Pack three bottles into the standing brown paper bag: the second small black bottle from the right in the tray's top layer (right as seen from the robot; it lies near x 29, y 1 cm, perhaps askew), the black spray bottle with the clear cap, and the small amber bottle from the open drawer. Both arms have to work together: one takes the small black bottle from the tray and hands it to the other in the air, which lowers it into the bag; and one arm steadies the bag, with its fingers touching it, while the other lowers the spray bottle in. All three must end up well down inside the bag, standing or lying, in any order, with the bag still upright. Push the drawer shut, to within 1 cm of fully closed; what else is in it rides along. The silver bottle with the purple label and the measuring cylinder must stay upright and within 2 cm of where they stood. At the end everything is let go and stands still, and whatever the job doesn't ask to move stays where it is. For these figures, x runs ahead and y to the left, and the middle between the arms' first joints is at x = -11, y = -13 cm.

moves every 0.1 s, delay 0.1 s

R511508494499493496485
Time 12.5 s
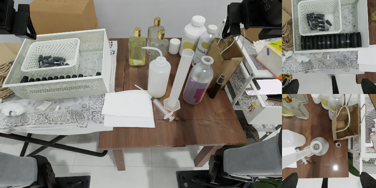C552 R563566344497591542600503500093 L423568340500587550600501499092

R522517488498486491485
R529521484497480488477
R528518484499475487484
R527517485501472486477
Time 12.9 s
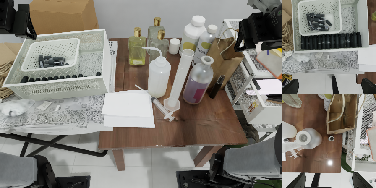C552 R572573339500594535600496509066 L423568340500587550600501499092

R526518485501471486484
R526518484500470486477
R526518485499470485484
R526519487500470485479
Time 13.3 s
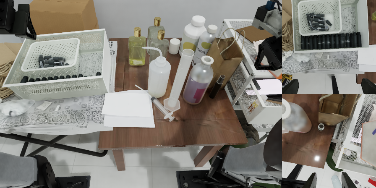C552 R584581333505595532594485532035 L423568340500587550600501499092

R526520488500470485486
R516512492500477490493
R515513494500477490490
R520518496500477489491
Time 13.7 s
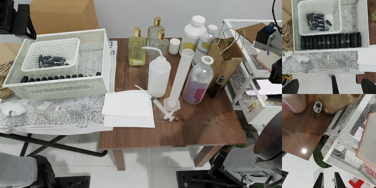C552 R593588329509595530581475553014 L423568340500587550600501499092

R516516496500482491500
R515520499499482492494
R519525502499481491494
R518526502498483492500
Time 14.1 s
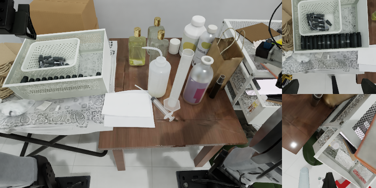C552 R601594329514594531567467566000 L423568340500587550600501499092

R515531503497484493500
R515533506498486492500
R516537505498487493500
R511539503497491496500 L506510509497501497487
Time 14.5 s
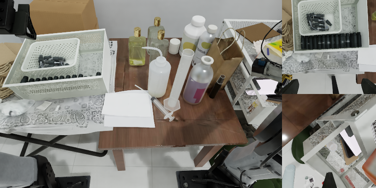C552 R607604331518593533553463576000 L423568340500587550600501499092

R507539504498495498500 L512521517494501494487
R503537504498497499500 L517529524492501492493
R501525492495499502500 L521531526492501491486
R500512481492501505500 L523528526493501490487
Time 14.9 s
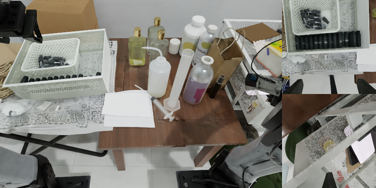C552 R610616333519593532547463580000 L425575345504590543600497497076

R500504477490502506500 L523526524493501489494
R501503472489503507500 L523527525492501489487
R504501473489504506500 L524528526492501489487
R507498475490503504500 L524526526493501489493
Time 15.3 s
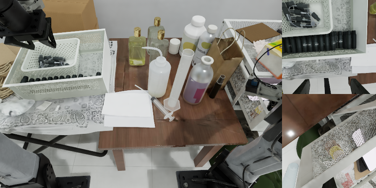C552 R608619326511597523551475582000 L431585353513593533599488496058

R508497476490503504500 L525524527494500489487
R509496476490503504500 L525522528495500489487
R509495476490503503500 L525520529496501489494
R509495480492502502500 L524519529496501490490
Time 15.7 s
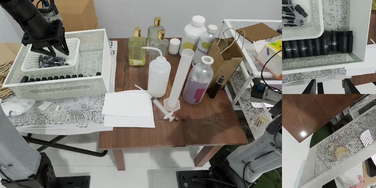C552 R608619317503599511556489582000 L437598359522595522598479497042

R509494484494501501500 L525520529497500490490
R509493487495501500500 L525520528497500491495
R510489506495501503514 L524523524496500492495
R511486523495501507508 L523524523497500493495
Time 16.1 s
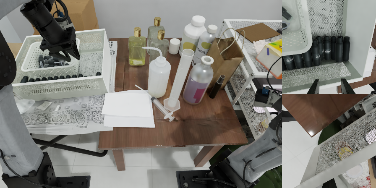C552 R608619312498600504557498582002 L443608366529595513596471499032

R512486533495502508500 L522523521497500494500
R508489528498503505500 L518513516499500495500
R505493518500503501534 L516510513500500496500
R503495510502503500534 L514508512501499497500
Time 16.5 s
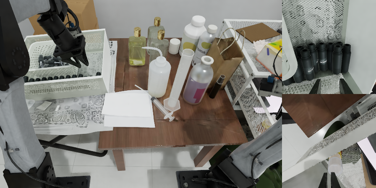C552 R610617318489599496557509582016 L448618369532594507595467501029

R502495508502502500515 L514510511500499497500
R502496508 L513512508498499497500
R502496508 L512511506498500497500
R502496508 L511509506
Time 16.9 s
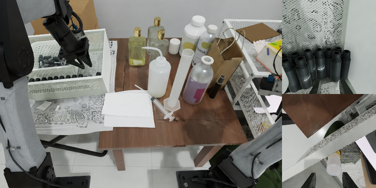C552 R610617318489599496558509581040 L450622371533594506594467501029

R502497508 L511507506
R502497508 L511507504499500498500
R501497507 L511509502498500498500
R502497507 L510510502497500498500
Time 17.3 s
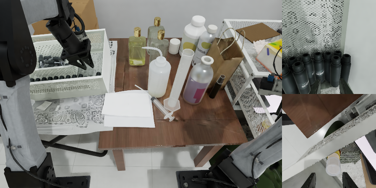C552 R611617318489599496558509581040 L451624372533594506594466501029

R502497507 L509507502
R502497507 L508504502
R502497507 L508501502
R502497507 L508500503
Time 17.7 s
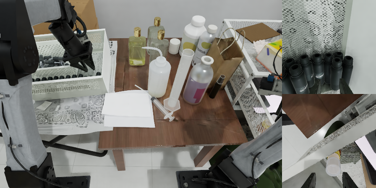C552 R611617318489599496558509581040 L451626372533594504594466502029

R501497506 L508500503
R500498504 L508500503
R500499502 L507500503
L507500503
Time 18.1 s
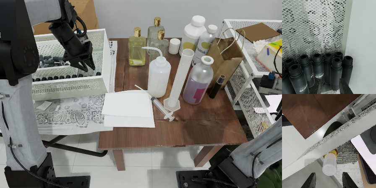C552 R611616320489599498558508581040 L452626372534594504594466502029

L506500503
L505499503
L505499503
L505499503
L505498503
L504498503
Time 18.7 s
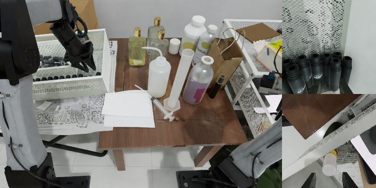C552 R611616320489599498559508581040 L452626372534594504594466502029

L502498503
L501498503
L501498503
L501498503
L501498503
L501498503
L501498503
L501498503
L501498503
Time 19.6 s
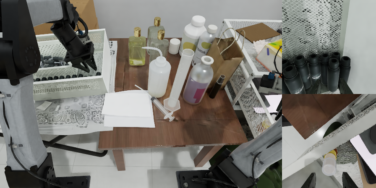C552 R611616320489599498559508581040 L453626372535594503594465502029

L500498502
hold
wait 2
R499509498 L505507499
R498517497499500501500 L509513498
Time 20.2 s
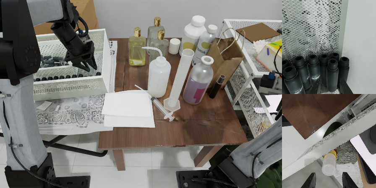C552 R611616320490599498559508581040 L453626373535594505594465502029

R495523494498500503500 L511518493497500500500
R490521491496500505500 L507518486494499500500
R492515492497500504500 L502518488495499500500
R494509494498500502500 L500519489495499500500
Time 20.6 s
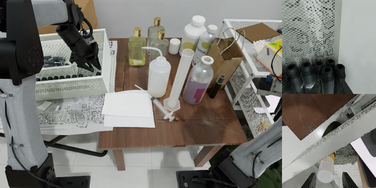C552 R612620320490599499559507581040 L457628375535593507594465500029

R495508494 L500520489495499500500
R495508494 L499520488495499500500
R495508494 L499519488495500500500
R496508494 L500517488496500500500
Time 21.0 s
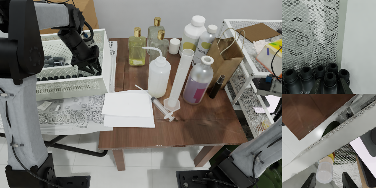C552 R612620321491600499559506581040 L457632375535593507593465501029

R496508495 L500514491497500500500
R496507495 L499512491497500501500
R496506495 L499510491496500501500
R496506495 L499510490496500501500
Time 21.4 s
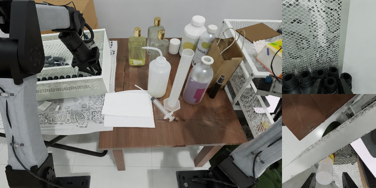C552 R612621321490599499559507581040 L457633375535593508593464501029

R496506495 L499510490496500500500
R496506495 L499509490496500500500
R496506495 L499509490496500501500
R496506495 L499509490496500501500
R496506495 L499509490496500500500
R496505495 L499509490496500500500
R498503496 L499509490496500501500
R499502498 L499509490496500501500
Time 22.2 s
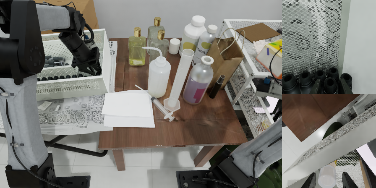C552 R611622320489599498558509581040 L457633375535593508593464501029

R500501498 L499509490496500500500
R500501498 L499509490496500500500
R500501498 L499509490496500501500
R500501498 L499509490496500501500
R500501498 L499509490496500500500
R500501498 L499509490496500500500
L499509490496500501500
L499509490496500501500
L499509490496500500500
L499509490496500500500
L499509490496500501500
L499509490496500501500
L499509490496500500500
L499509490496500500500
L499509490496500501500
L499509490496500501500
L499509490496500500500
L499509490496500501500
L499509490496500501500
L499509490496500500500
L499509490496500500500
L499509490496500501500
L499509490496500501500
L499509490496500500500
L499509490496500500500
L499509490496500501500
L499509490496500501500
L499509490496500501500
L499509490496500500500
L499509490496500501500
L499508490496500500500
L499508490496500500500
L499508490496500500500
L499508490496500500500
L499509490496500500500
L500507493
L500504495
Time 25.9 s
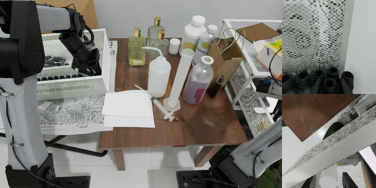C552 R611622320488599497558509581040 L457634374535593507594465502029

L500504495
L500504495
L500504495
L500504495
L500504495
L500504496
L500504496
L500504496
L500504496
R500500500501500499472 L500504496499500500481
R500500500501500499472 L500504496499500500481
R499499500500500500487 L500504495498500500490
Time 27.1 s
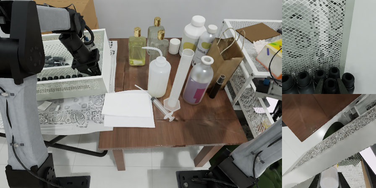C552 R611622320488599497558509581024 L457635374535593506594465502020

R499499500500500500490 L500504495498500500491
R500499500501500499490 L500503495498500500491
R500499500501500499490 L500503496
R500477500503500498490 L497489500
R500455500506500497490 L495475504
R502434503509500494490 L493456508502500502490
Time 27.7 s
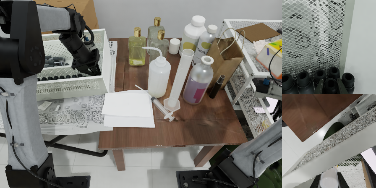C552 R610621319487599496558511581023 L457634374535593505594465502020

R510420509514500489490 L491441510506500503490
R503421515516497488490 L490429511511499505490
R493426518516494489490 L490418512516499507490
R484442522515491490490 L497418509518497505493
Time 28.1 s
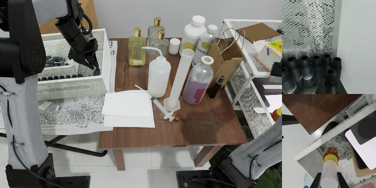C552 R610600319494600503557501582023 L456622373534594502594466503013

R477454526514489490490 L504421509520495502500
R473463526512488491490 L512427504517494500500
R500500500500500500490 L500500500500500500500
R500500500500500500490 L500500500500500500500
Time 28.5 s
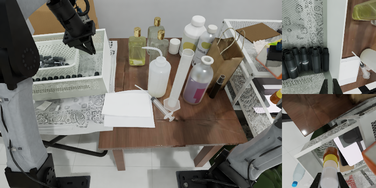C552 R605590326501599512547489588023 L458606374532594512594467503009

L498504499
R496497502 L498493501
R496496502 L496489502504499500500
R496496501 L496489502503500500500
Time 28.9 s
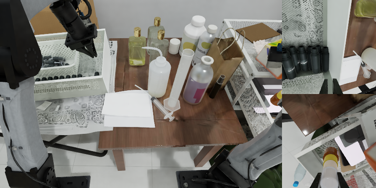C552 R606591325500599510548491587023 L458609373532594508594467504009

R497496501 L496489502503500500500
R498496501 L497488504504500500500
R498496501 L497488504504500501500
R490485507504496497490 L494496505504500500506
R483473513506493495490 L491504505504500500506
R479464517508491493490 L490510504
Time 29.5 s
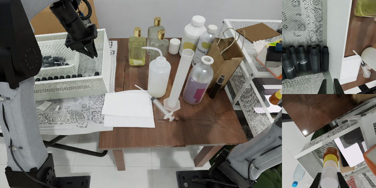C552 R604591327500600510545491589023 L458610373533594508594467504013

R477458520511490490490 L489513503502501500507
R474458521512490489490 L487514505503501499507
R475463518511492491490 L487513505
R475467520510492492490 L486516504502501499507
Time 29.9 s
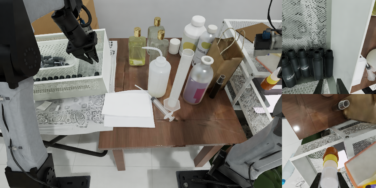C552 R596582334505598518531481593023 L457617373534594507594466503021

R474470523510492492490 L487517505501501499507
R476473522510493492490 L487516505
R480476526509494494490 L490508505
R485477533509494494490 L492499505503501500500
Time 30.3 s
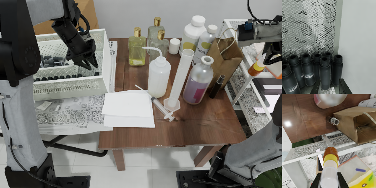C552 R587577342508597524517475595023 L455624372535594505594465503027

R486480538509494496490 L494494506504500500500
R490488542506494498490 L494494506504500500500
R493491542504495499490 L493494506504500500500
R494491541504496500490 L493494506504500501500
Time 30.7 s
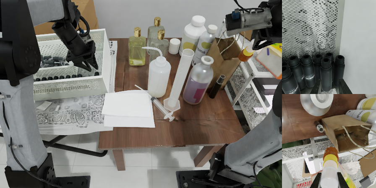C552 R583574354508595529506470595023 L455625372535594505594465503027

R496490530504497500490 L493494506504500501500
R496490525504498500490 L493494506504500501500
R496489523504498500490 L493494506504500501500
R495490522504497500490 L493494506504499501500
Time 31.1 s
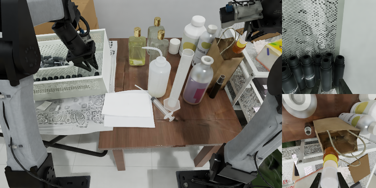C552 R582575364507595530502470595023 L455625372535593505594465502027

R495492518503498501490 L493494506504499501500
R496492514503498501490 L494494504
R495490513503498501490 L494493504
R495490512503497501490 L494493504
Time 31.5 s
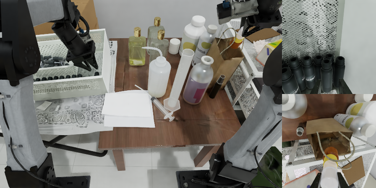C552 R582575370507595530500470595023 L455625373535593505593465502027

R494491512503497501490 L494493504
R494492511503497501490 L494493504
R494492510503497502490 L494493504
R494491507503498502490 L494493504
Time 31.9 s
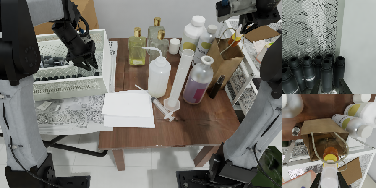C552 R582575373506595531499470595023 L454625373535593505593465502027

R495491505503498502490 L495493504
R495491504503499501490 L497493503
R495491504503499501490 L498493503
R495491503503499501490 L498494502
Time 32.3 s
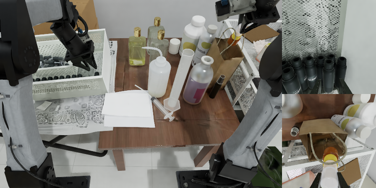C552 R582575373506595531498470595023 L453625373535593506593465503027

R495491503503499502490 L498494502
R495491503503499501490 L498493502
R496491503503499501490 L498493502
R496491503503499501490 L499494502
R496491503503499501490 L499493502
R496491503503499501490 L499494502
R496491503503499501490 L499494502
R496493503 L499493502
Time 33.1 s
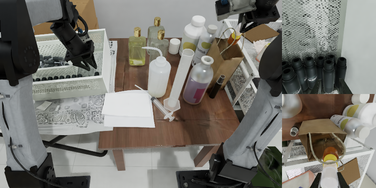C552 R581574374506595531498469595023 L453625373535593506593465503027

R496496502 L499493502
R497499501 L499494502
L499493502
L499494502
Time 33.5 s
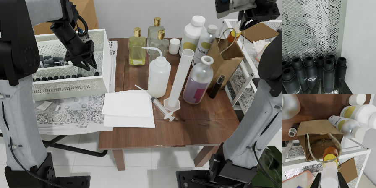C552 R580573374505594533497467594023 L453625373535593506593465503027

L498494502
L499494502
L499494502
L498493502
L498493502
L499494502
L499494502
L499494502
R500515500495501501490 L500499501501500505500
R500530499490501501490 L502505500499500510500
R500544499486501502490 L504510498498499514500
R501538498488501501490 L505509498498499512500
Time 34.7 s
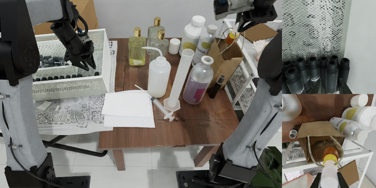C552 R580577374504596529497471596023 L452626373531595507595469503027

R502538499488502500490 L506515499498499509500
R502539499487502499490 L503522498498498507500
R503543499485502499490 L503527497497499506500
R504547500482502498490 L504521497497499505500
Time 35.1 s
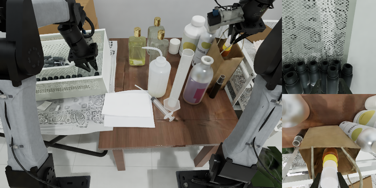C552 R579588375501599517497483599023 L453629374523597508597477503027

R505542499481501497490 L505514500498500503500
R505535499483501496490 L505508501
R506518502491501496490 L505508500
R507510501496501496490 L505508500
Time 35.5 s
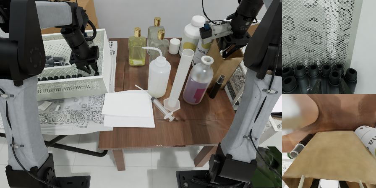C552 R578602375500600497497503600023 L453631374521597508598479503027

R507508500499501496490 L505507500
R506511499499501496490 L505506500
R505514497497501497490 L505506500
R504514495496501497490 L505506500
